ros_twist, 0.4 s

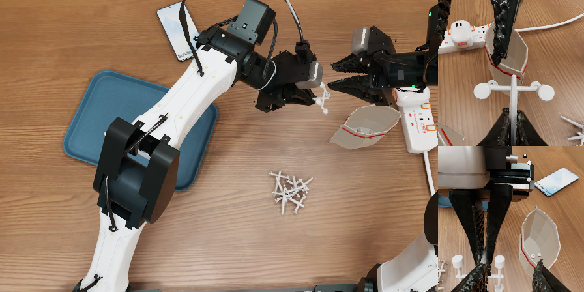R 387 -185 223, 24 81 -54, 96 -27 3, 28. L 370 -139 170, -22 -82 -53, -97 24 3, 4. Camera 30 40 900, 32 -1 -95, -3 -100 0

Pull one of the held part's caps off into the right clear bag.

right_twist: {linear: {x: 0.005, y: 0.020, z: -0.022}, angular: {x: -0.02, y: -0.01, z: -0.02}}
right_gripper: {position: 0.028}
left_twist: {linear: {x: 0.000, y: -0.001, z: 0.000}, angular: {x: 0.00, y: 0.00, z: 0.00}}
left_gripper: {position: 0.000}
